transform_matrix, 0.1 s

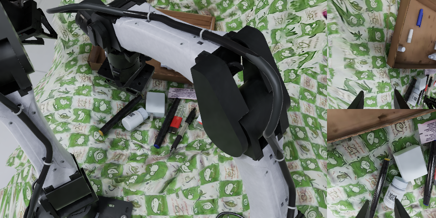R 264 152 98, 13 3 -99, -23 -97 -6, 29. L 339 366 141, 34 -38 -86, 17 -87 46, 35. Camera -118 -2 713, 49 10 -87, 20 -98 0
right matrix: 0.965 -0.227 0.133 0.264 -0.233 -0.972 0.032 0.152 0.122 -0.061 -0.991 0.098; gripper: 0.029
left matrix: 0.925 0.175 0.338 0.339 0.305 -0.872 -0.383 0.366 0.228 0.457 -0.859 0.141; gripper: 0.035

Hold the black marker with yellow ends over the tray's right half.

right matrix: 0.898 -0.424 0.116 0.214 -0.428 -0.903 0.019 0.181 0.097 -0.066 -0.993 0.113; gripper: 0.030
left matrix: 0.895 0.100 0.435 0.339 0.292 -0.868 -0.401 0.376 0.338 0.486 -0.806 0.174; gripper: 0.036
